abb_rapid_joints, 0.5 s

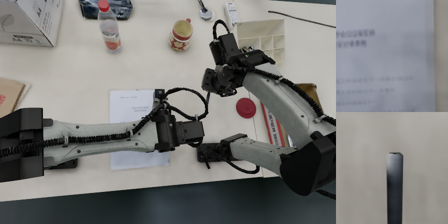R joints 17 76 52 -58 5 33, 230 -255 91, 15 -5 -99, -27 -96 1, 9. L joints -83 111 85 -61 -22 -82, 107 -54 80, 38 0 -93, -1 -100 -1, 30. Camera -4 -2 700, 23 -15 -96, -4 -99 14
T_ROB_R: MoveAbsJ [17.2,76.4,52.1,-58.4,5.2,32.8], vmax, fine, tool0;
T_ROB_R: g_MoveTo 8.9;
T_ROB_L: MoveAbsJ [-83.0,111.5,85.0,-60.7,-21.9,-81.9], vmax, fine, tool0;
T_ROB_L: g_MoveTo 29.7;

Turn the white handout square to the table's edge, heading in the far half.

T_ROB_R: MoveAbsJ [54.8,84.1,53.8,-56.9,8.6,68.3], vmax, fine, tool0;
T_ROB_R: g_MoveTo 0.0;
T_ROB_L: MoveAbsJ [-63.0,72.8,55.4,-62.6,-17.5,-57.4], vmax, fine, tool0;
T_ROB_L: g_MoveTo 29.9;
